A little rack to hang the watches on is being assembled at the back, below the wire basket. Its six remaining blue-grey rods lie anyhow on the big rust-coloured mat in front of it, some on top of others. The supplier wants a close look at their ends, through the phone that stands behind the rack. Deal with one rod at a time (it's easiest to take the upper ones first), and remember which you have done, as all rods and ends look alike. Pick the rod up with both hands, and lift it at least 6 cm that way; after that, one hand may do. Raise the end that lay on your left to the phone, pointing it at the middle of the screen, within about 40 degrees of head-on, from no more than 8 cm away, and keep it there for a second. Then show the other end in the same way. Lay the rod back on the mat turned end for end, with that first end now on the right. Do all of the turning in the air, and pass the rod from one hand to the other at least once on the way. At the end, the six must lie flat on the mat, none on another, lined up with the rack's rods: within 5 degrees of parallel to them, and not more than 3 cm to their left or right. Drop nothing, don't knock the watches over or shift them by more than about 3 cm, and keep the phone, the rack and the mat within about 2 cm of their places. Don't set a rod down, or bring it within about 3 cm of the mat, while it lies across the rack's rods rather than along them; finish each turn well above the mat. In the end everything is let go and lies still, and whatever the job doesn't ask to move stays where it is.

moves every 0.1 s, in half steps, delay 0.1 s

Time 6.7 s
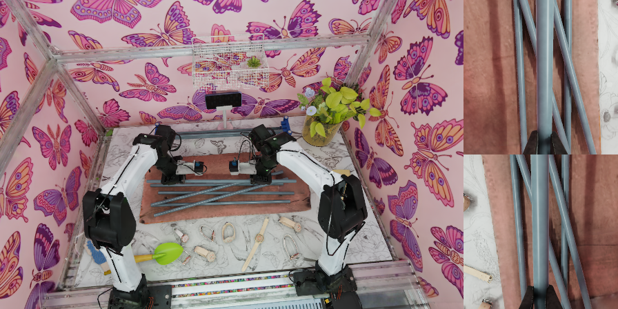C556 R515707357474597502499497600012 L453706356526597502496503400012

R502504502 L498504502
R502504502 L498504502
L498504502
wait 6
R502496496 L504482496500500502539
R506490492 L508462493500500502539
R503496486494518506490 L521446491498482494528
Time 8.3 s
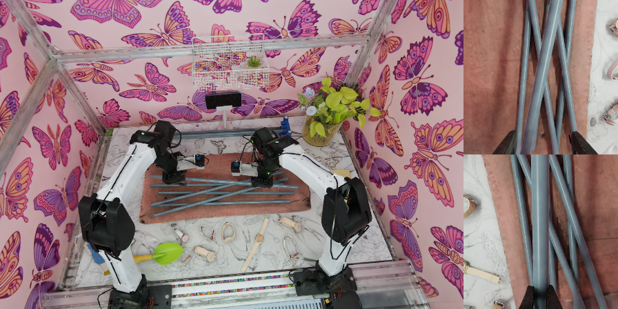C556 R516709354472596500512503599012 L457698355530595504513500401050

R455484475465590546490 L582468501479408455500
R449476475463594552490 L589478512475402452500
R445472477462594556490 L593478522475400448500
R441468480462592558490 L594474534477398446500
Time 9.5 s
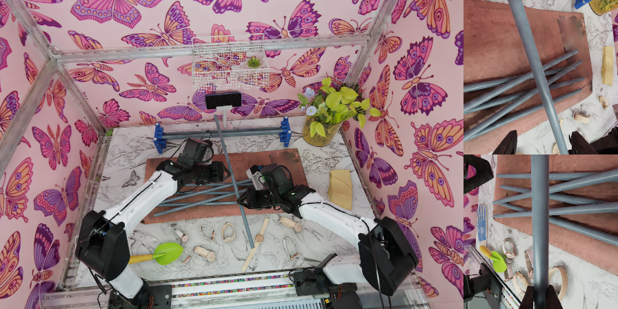C556 R500705336426565517568570521012 L493693361558574534580441490050

R475464522499524522490 L518486533503470482500
R485470521501516516490 L508496525505482490500
R487476517503510512490 L505500518504488494500
R489480511505508510490 L505500516506492496500
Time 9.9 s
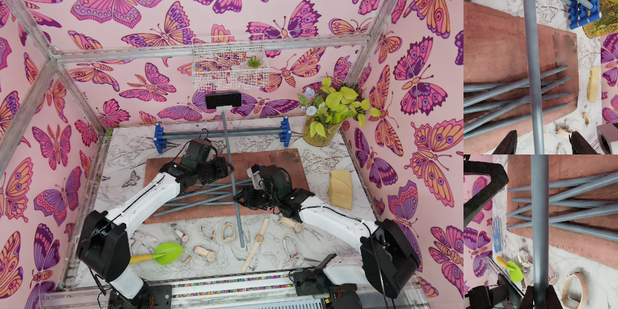C556 R498703338424562521565575514012 L495691363559571539577437499050

R489482511505506508490 L507498514506494496500
R491484509505504508490 L505500512506496498500
R494486508504502506490 L505500508
R496492504 L504502504
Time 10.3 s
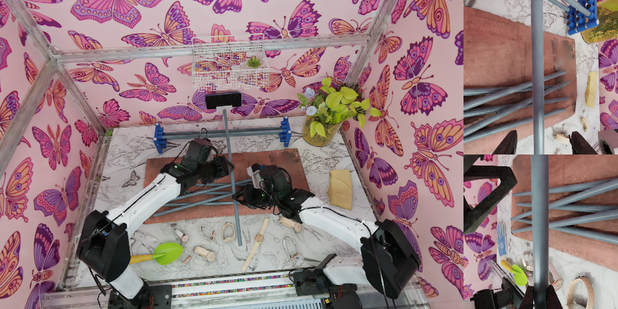C556 R497701339423559524563577514012 L495690365559569543576435499050

L502504502
L500506500
L500508500
L500506498
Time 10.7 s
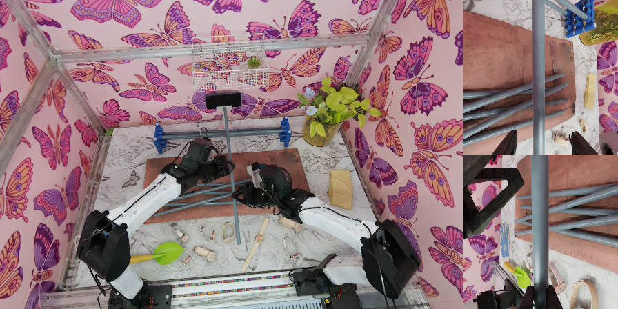C556 R497700340422558525562577514012 L495690365559568544576435499050

L500504498
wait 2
L502510504
L503518508
L507522512
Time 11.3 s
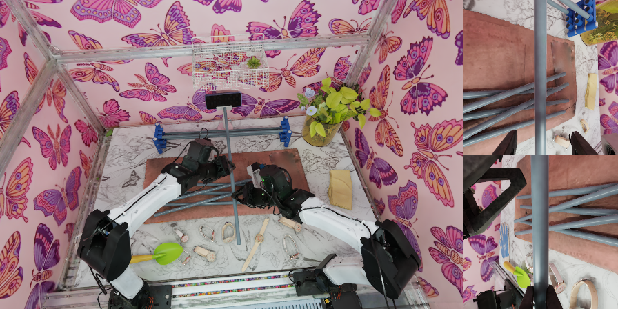C556 R497701340422558525562577514012 L496692366558569543577436499050

L511520515
L513514515
L515506515
L515500513
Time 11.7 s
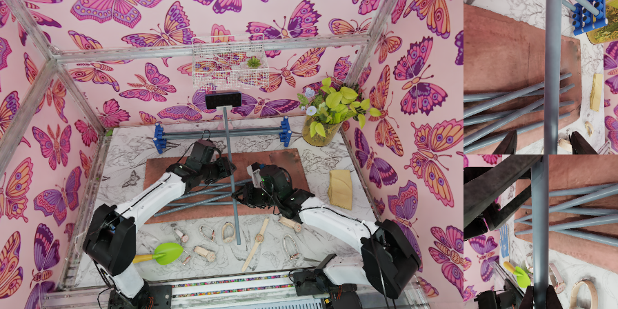C556 R497701340422558525562577514012 L497697367558570542577437500050

L513496513
L509490513
L507486512
L505484510
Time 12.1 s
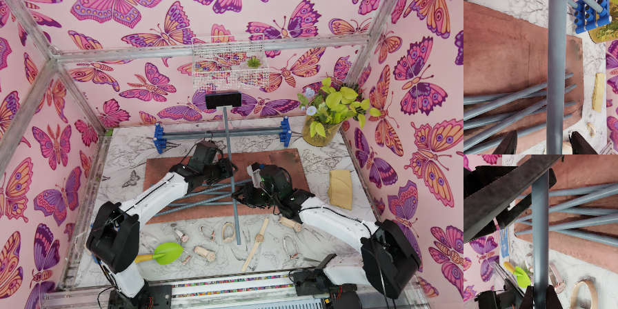C556 R497701339422558525562577514012 L498698367558571541577437500050

L505484510
L505484508
L505484508
L503484508
L503486508
L504490506
